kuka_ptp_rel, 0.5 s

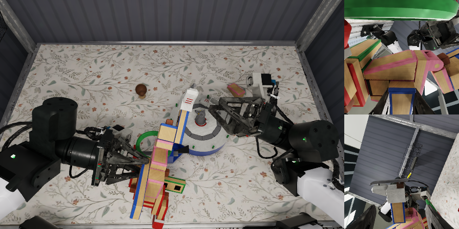R joints 14 66 23 65 -54 93, 251 -105 300, 34 91 23, 32 11 -94, 69. L joints -26 57 40 -18 71 -91, 138 57 250, -18 -96 -19, 53 -26 81, 31. Camera 3 4 709, 49 -2 -87, -1 -100 2

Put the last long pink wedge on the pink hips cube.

R: PTP_REL {A1 -1.52, A2 7.51, A3 9.35, A4 -14.38, A5 6.33, A6 -15.62}
R: GRIP(67.7)
L: PTP_REL {A1 0.89, A2 3.67, A3 0.16, A4 11.24, A5 -2.19, A6 6.39}
L: GRIP(0.0)
